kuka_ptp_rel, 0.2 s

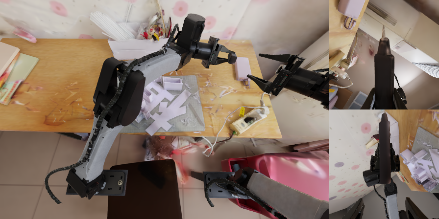R joints -32 78 57 -29 -68 71, 340 -275 978, 69 67 -28, -52 17 -84, 62. L joints -36 144 120 6 55 -107, 442 -238 919, -4 -99 -17, 52 -16 84, 25. Camera 56 -1 1291, 40 1 -92, 2 -100 -1

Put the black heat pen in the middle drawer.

R: PTP_REL {A1 0.02, A2 -0.09, A3 -0.01, A4 0.12, A5 0.08, A6 0.20}
R: GRIP(61.9)
L: PTP_REL {A1 0.02, A2 0.12, A3 0.09, A4 0.05, A5 0.07, A6 -0.09}
L: GRIP(0.0)
